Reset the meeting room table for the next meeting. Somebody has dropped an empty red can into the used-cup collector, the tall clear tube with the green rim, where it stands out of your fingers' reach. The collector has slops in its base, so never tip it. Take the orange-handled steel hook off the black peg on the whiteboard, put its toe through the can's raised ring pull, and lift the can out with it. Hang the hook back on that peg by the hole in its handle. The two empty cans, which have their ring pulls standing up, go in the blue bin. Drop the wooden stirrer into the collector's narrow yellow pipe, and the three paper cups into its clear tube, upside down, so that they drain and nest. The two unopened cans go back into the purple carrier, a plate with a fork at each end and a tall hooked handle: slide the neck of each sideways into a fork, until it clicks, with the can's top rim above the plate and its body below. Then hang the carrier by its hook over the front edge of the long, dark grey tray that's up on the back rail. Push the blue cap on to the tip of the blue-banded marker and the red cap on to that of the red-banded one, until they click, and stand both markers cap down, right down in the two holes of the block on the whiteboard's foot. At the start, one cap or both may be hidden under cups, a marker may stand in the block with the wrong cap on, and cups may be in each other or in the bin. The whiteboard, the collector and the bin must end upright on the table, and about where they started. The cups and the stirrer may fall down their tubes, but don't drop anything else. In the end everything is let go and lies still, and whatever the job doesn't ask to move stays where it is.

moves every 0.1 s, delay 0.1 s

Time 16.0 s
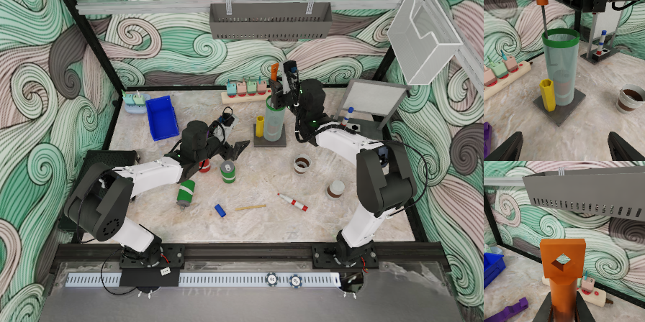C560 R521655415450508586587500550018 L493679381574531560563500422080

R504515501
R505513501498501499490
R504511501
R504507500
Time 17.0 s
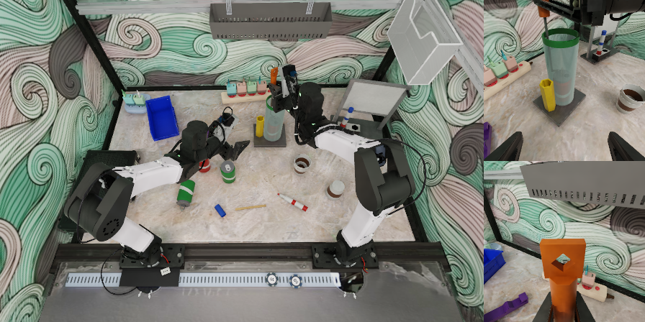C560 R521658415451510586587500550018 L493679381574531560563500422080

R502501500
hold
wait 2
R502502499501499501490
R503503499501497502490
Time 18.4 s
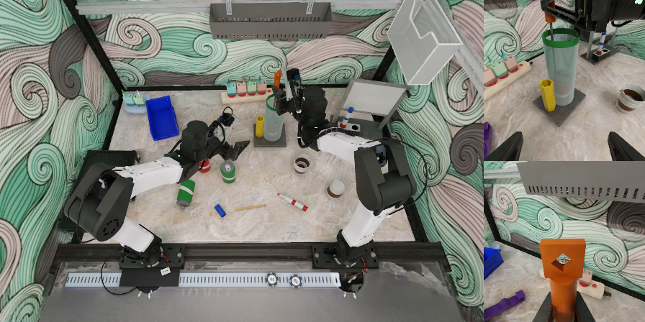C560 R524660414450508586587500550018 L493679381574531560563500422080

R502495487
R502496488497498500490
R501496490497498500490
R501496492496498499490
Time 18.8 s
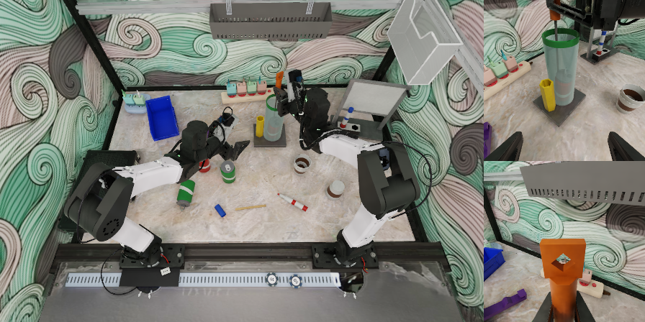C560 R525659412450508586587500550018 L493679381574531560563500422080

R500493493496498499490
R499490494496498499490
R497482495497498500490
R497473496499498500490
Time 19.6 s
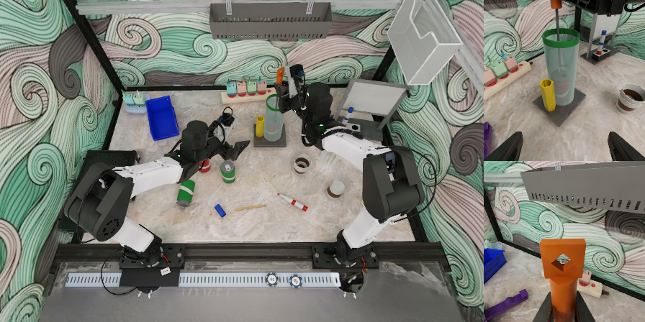C560 R525655412450510586587501550018 L493679381574531560563500422080

R497484496
R497484496
R498485496
R499487498
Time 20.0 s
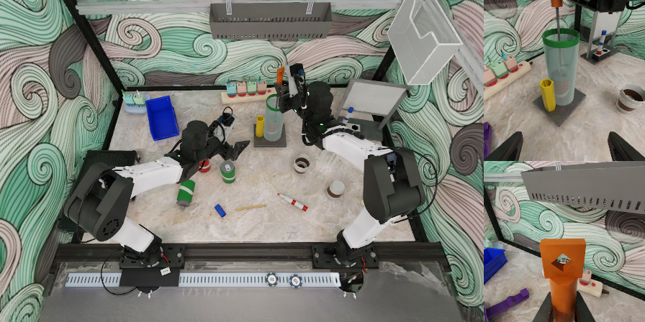C560 R525653411450510586586501551018 L493679381574531560563500422080

R499493499
R499498500
hold
hold
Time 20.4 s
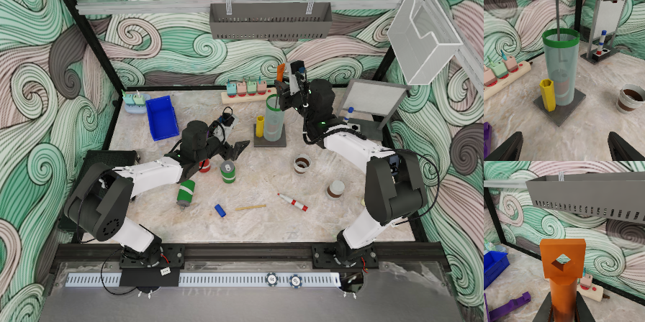C560 R525651411449509585586501551018 L493679381574531560563500422080

R500501504500502501490
R500501507500504501490
R499501510500506501490
R496502513500507501490
R493505514500506501490
R491507516500506501490
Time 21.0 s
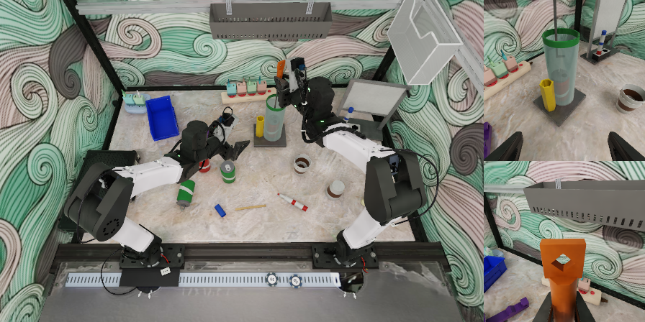C560 R524648412451507587587500549018 L493679381574531560563500422080

R494515513500505501490
R496518510501504501490
R499517507501503501490
R499519505
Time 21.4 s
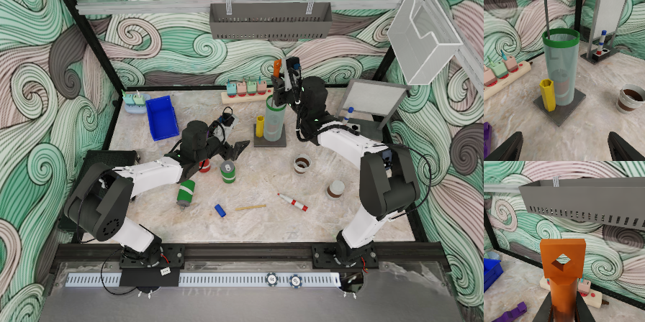C560 R522650415454505589589500546018 L493679381574531560563500422080

R499523504498502500490
R499526504498502499490
R499527504497502499490
R499527503497502499490
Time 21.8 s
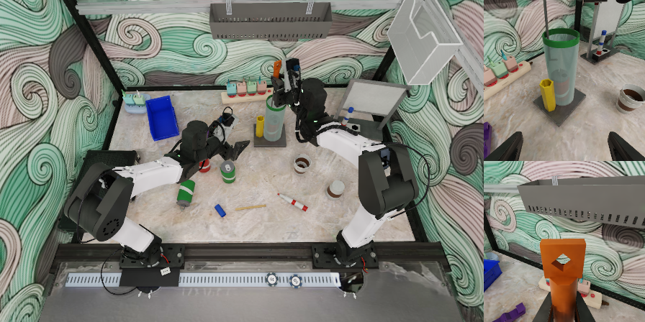C560 R523652415454506589589501546018 L493679381574531560563500422080

R499527503497501499490
R499525502497501499490
R499523502
R499521502
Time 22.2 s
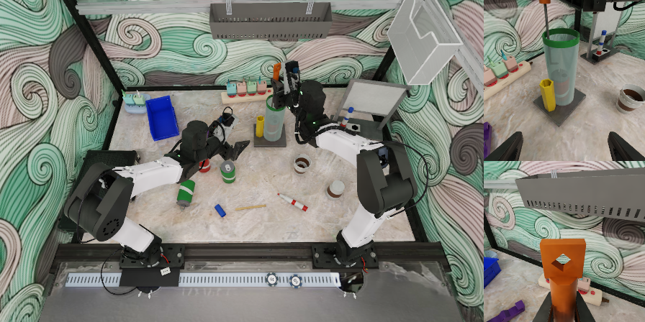C560 R523654415454507589589501546018 L493679381574531560563500422080

R499519503
R499519502
R499517502
R499510501
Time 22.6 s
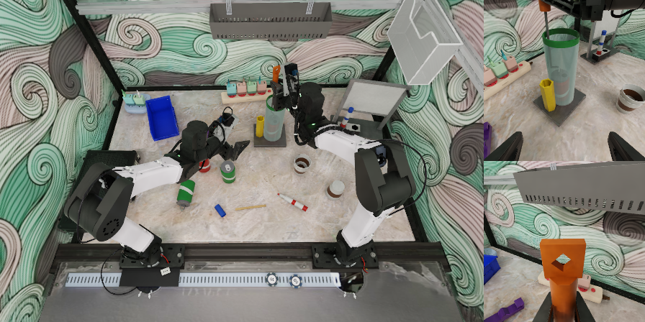C560 R523658416455509589589501546018 L493679381574531560563500422080

hold
R500497500
R500498500
hold
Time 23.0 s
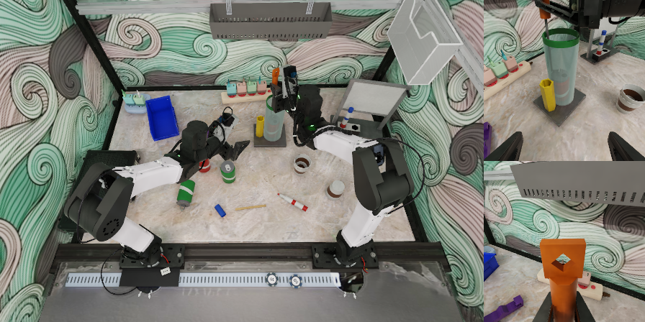C560 R522659416455509589589501545018 L493679381574531560563500422080

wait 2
R500502500500501500490
R499504500
R500504499
R500503499
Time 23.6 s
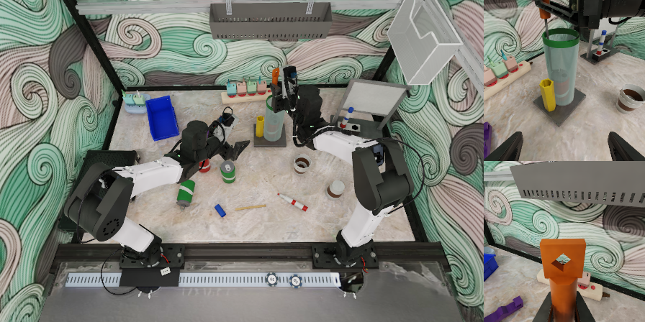C560 R522659416456508589590501544018 L493679381574531560563500422080

R501502499
R502500499
R503500497
R504499495
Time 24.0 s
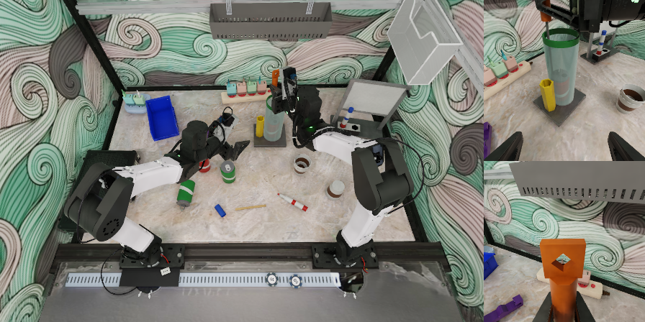C560 R522660415456509589590501544018 L493679381574531560563500422080

R505497493
R507495491500501500490
R507495490
R508496490498501499490
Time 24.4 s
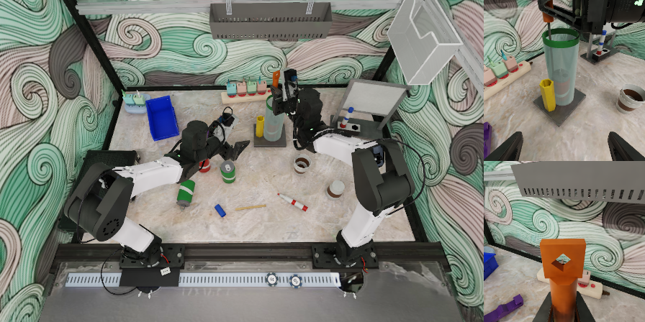C560 R523660414456507590590501544018 L493679381574531560563500422080

R507495492
R506495494497501499490
R505491496497501499490
R504487497497501499490
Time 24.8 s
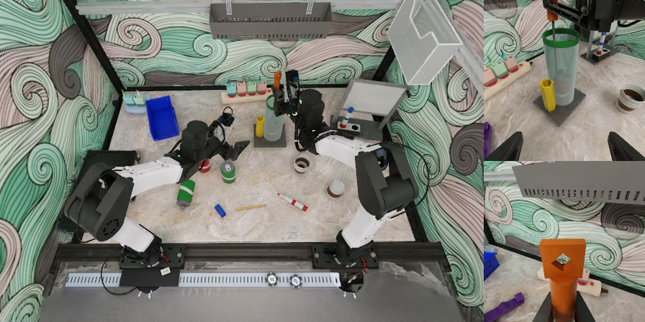C560 R524659412456508590590501544018 L493679381574531560563500422080

R503478499499500499490
R502469500501500500490
R502470500
R502474498
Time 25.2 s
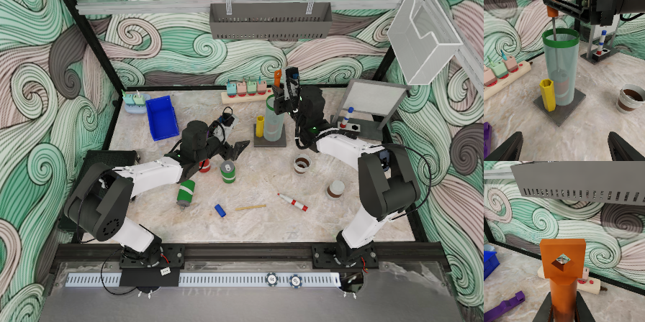C560 R524657413457511589590501544018 L493679381574531560563500422080

R503480498
R503480498
R502478498503500501490
R503478498504500501490
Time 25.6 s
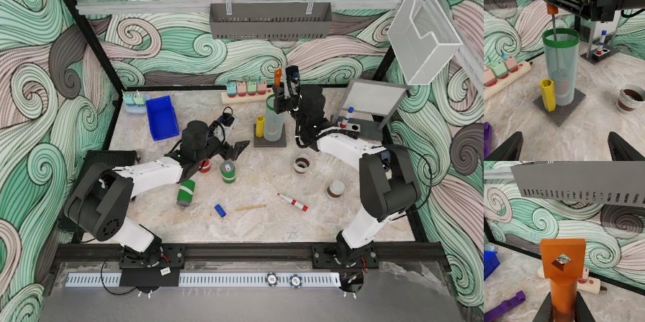C560 R524657413457512589590501544018 L493679381574531560563500422080

R502478498504500501490
R502483499503500501490
R501491500
hold
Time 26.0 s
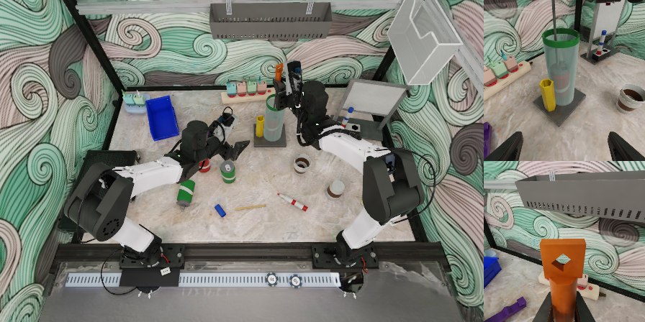C560 R524650412457508590590501544018 L493679381574531560563500422080

R500505500
R500505500
R500504500
R500503501
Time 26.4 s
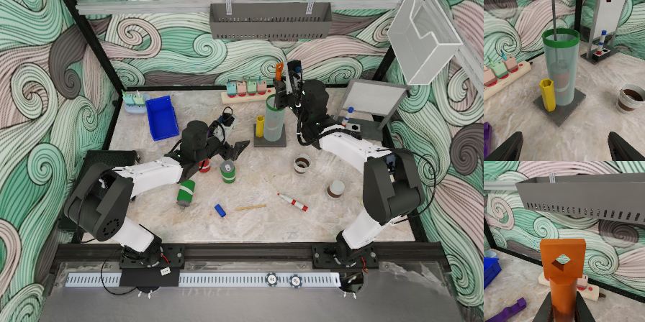C560 R524651412457508590590501544018 L493679381574531560563500422080

R500503500
R500503501
R500503501
R500503500
R500503500
R500503500
R500503500
R500503500
R500503500
R500503500
R500503500
R499499498497500499490 L495494505498493501500
R498496496495500498490 L490488509496486503500
R498483494495500498490 L489470513497481502500
R499464493497500499490 L491450515501480499500
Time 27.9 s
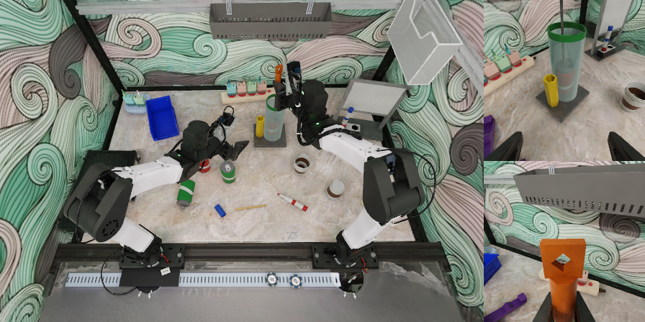C560 R524654412457515589590502543018 L492678382568535565569499428080

R498444492 L491440516503479498500
R498436491 L489443515502479498500
R498437492 L492443513502482497500
R499442493 L496440511504484496500
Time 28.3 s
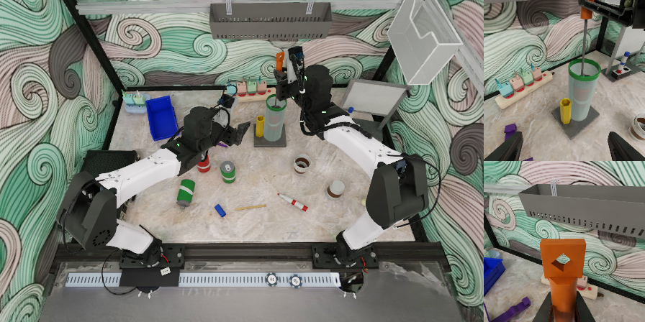C560 R524636411456512589590501544018 L492658387557529577580500440080

R500449494 L497458507503489497500
R500453494497500498490 L496476503501493498500
R499470495496500498490 L494495501499495500500
R499475498496501498490 L495499500498497500500
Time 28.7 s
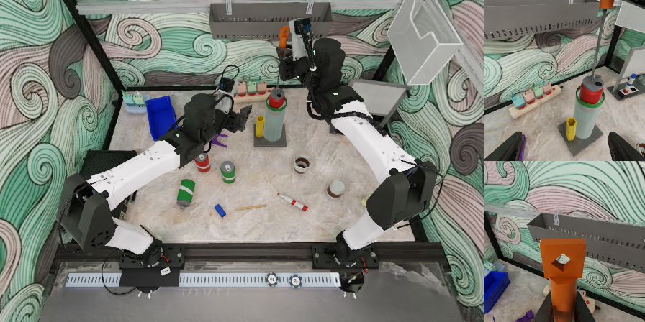C560 R524616410456509589590501544018 L492649388552526582584500446080

R499480501495501498490 L496495500
R498479503496502498490 L497494500
R493471500500501500490 L498492500
R489467497502501501490 L498491500
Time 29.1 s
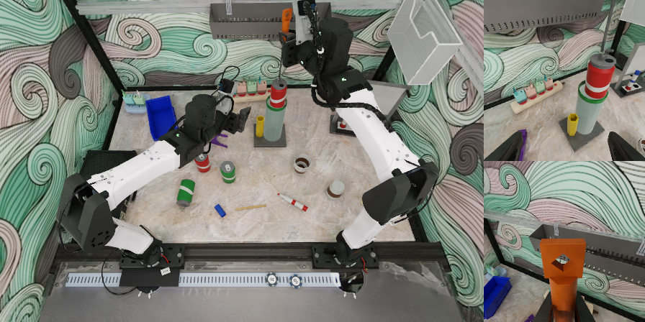C560 R524607410457510590590501543018 L491650388551528582585500448080

R487472497503500501490 L499491500
R479488494501499500490 L499494500
R473503492499499500490 L500497500
R466512491498498499490
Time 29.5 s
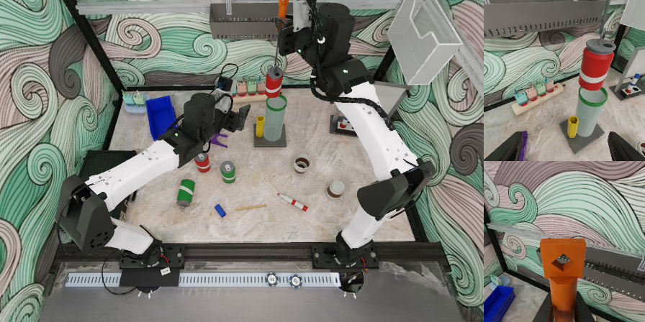C560 R518599408455505589589501545018 L491648388550526582585499448080

R464514491498498499490
R467516494498499500490
R472513496499500500490
R477509498500500501490
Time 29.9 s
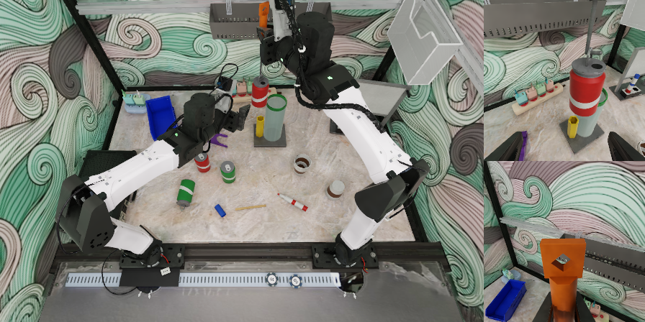C560 R507603403451509587587500549018 L491648388550526582585499448080

R482506499
R485504499501500502490
R487503499
R488502500500500502490
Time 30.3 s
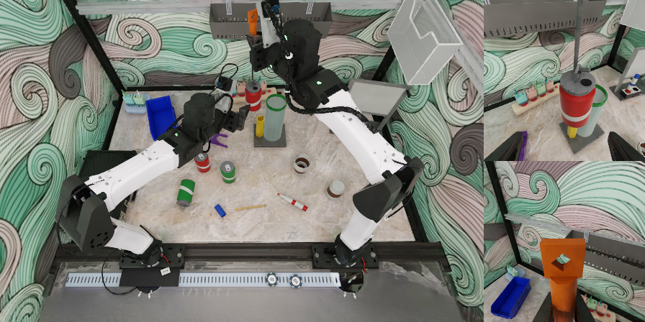C560 R502605402450509586586500550018 L491648388550526582585499448080

R488502500
R488503500500500502490
R488502500500499502490
R489501500
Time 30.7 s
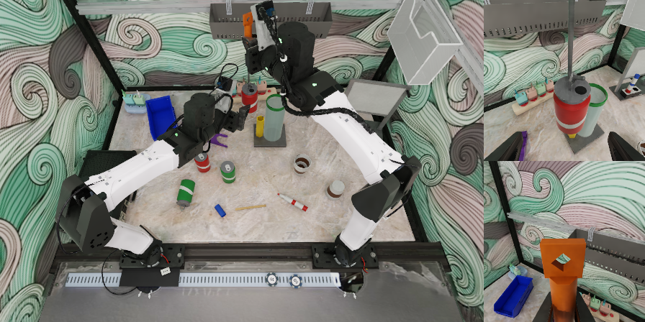C560 R499606401449510585586500551018 L491648388550526582585499448080

R492501501
R493500502
R495499502
R495499502
